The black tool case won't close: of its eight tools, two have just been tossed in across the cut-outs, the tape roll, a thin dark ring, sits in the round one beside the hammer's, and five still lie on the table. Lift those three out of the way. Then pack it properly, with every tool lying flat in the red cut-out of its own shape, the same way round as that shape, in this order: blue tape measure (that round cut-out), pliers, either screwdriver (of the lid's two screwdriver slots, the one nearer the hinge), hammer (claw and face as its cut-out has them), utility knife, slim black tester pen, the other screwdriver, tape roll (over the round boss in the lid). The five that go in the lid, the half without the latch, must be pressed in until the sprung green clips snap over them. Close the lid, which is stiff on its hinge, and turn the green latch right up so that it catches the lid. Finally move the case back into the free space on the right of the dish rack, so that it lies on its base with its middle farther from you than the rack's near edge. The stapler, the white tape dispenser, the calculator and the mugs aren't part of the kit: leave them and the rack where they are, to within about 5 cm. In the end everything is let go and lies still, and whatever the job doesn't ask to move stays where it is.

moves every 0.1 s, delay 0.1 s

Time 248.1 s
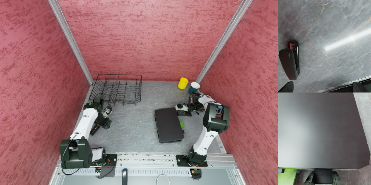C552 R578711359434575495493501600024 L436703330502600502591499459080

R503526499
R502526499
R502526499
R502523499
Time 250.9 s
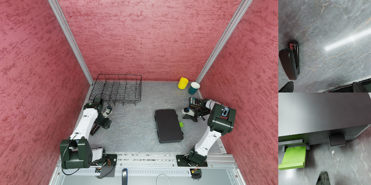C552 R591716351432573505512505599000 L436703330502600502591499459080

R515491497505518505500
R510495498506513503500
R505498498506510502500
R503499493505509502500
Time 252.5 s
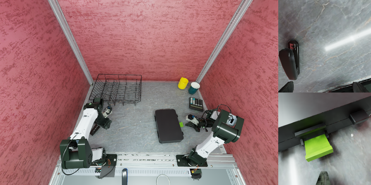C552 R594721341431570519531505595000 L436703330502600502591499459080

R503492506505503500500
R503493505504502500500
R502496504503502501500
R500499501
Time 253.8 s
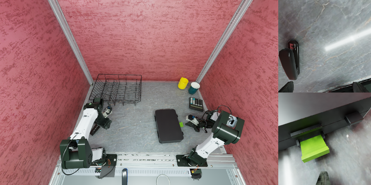C552 R593722341431569524533501594000 L436703330502600502591499459080

R484502502
R487495502
R489489503
R489487502
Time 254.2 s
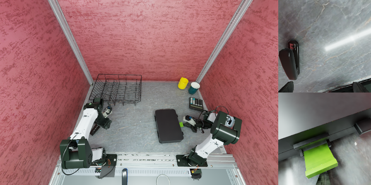C552 R589721341432569524533500594000 L436703330502600502591499459080

R486487501
R483488499
R482489498
R483492498
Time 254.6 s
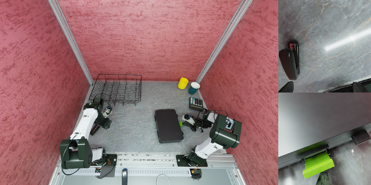C552 R586718342432570524533499594000 L436703330502600502591499459080

R485494499
R487496500
R489497500
R492497500
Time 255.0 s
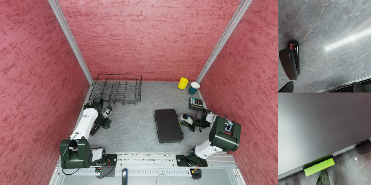C552 R582716341432570523533500594000 L436703330502600502591499459080

R494498501
R494498501
R494498500
R494498500
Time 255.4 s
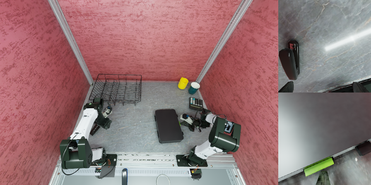C552 R582716341432570524534501594000 L436703330502600502591499459080

R494499500
R495499499
R496499498
R497499498
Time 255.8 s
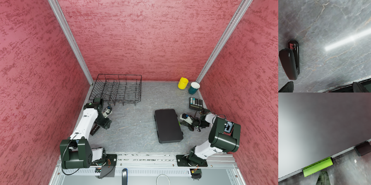C552 R582716342432570524534500594000 L436703330502600502591499459080

R497499498
R497499498
R507492499
R517484500
R518469497496502500500
R517460495494503498500
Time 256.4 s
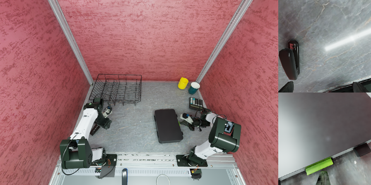C552 R583712342430568523533502594000 L436703330502600502591499459080

R513470486488506495540
R511481479483508492540
R512496474478511489540
R514504474475513486540
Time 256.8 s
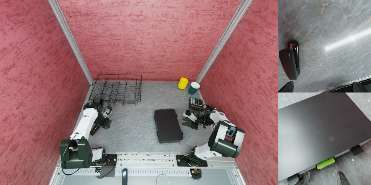C552 R582702338431570519538513592046 L436703330502600502591499459080

R516507475476514484539
R516508474476515483520
R515509473477517483500
R515509472477518482500
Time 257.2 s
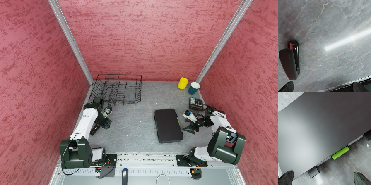C552 R582702332440579511551527582085 L436703330502600502591499459080

R515509473478518481500
R516509475478518481500
R516509475479519479500
R515508476480519478500
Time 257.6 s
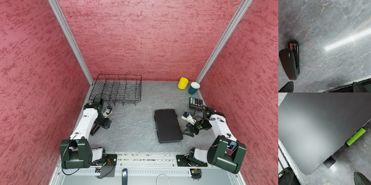C552 R582703324450586503565536567085 L436703330502600502591499459080

R514507476483520476500
R513507478484520475500
R512507479487521474500
R511506482489522473500
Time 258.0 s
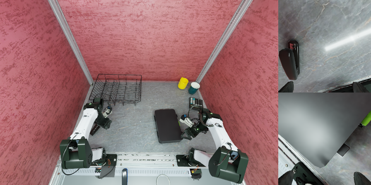C552 R579704316464593494579534552085 L436703330502600502591499459080

R509506484493522471500
R507505487497523470500
R503505490503524470500
R501503495509526470500
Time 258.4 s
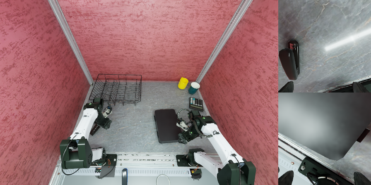C552 R575706309481597489588522542085 L436703330502600502591499459080

R496502500517527474500
R492501506524528479500
R489500512529528487500
R487499518531527494500
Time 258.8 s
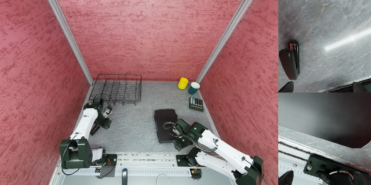C552 R569707300501600495593501536085 L436703330502600502591499459080

R487497524529525499500
R486496526528522503500
R485495526526519506500
R485495524524515507500
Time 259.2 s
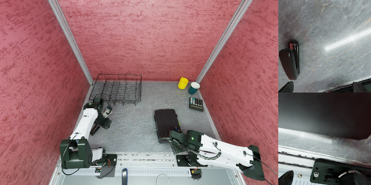C552 R565707299505599513597492522085 L436703330502600502591499459080

R486495522520514508500
R488495520518512508500
R489495520518510507500
R489494519518509508500
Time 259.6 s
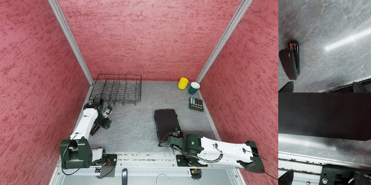C552 R562707298500598521599497515085 L436703330502600502591499459080

R490494520517508507500
R492494521515508506500
R495494521514507504500
R496494521513505503500
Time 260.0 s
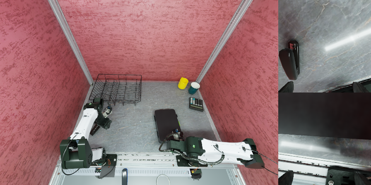C552 R561707298497597525599500511085 L436703330502600502591499459080

R496494520512504502500
R497494520512504502500
R497494520512504501500
R497494519511503501500
